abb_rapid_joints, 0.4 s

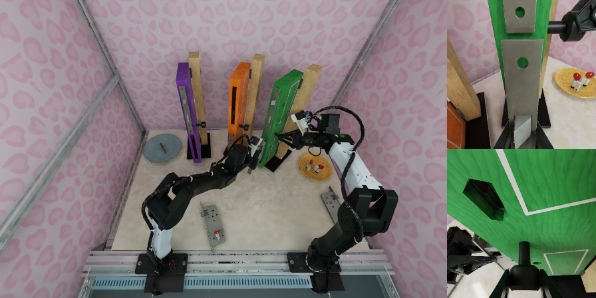R joints -5 96 88 -36 -51 -17, 440 -209 278, 51 74 -44, 68 -66 -31, 30. L joints -44 110 74 23 0 0, 419 -102 210, 70 -67 -25, -70 -72 0, 20. Camera -111 59 883, 63 0 -78, -1 -100 0
T_ROB_R: MoveAbsJ [-4.5,96.0,87.6,-35.5,-50.8,-16.9], vmax, fine, tool0;
T_ROB_R: g_MoveTo 29.9;
T_ROB_L: MoveAbsJ [-44.2,110.3,74.0,23.1,-0.2,0.2], vmax, fine, tool0;
T_ROB_L: g_MoveTo 19.9;

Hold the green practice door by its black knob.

T_ROB_R: MoveAbsJ [-4.3,96.7,87.9,-35.4,-51.0,-17.2], vmax, fine, tool0;
T_ROB_R: g_MoveTo 0.0;
T_ROB_L: MoveAbsJ [-43.8,113.0,75.4,30.4,1.3,0.4], vmax, fine, tool0;
T_ROB_L: g_MoveTo 0.0;
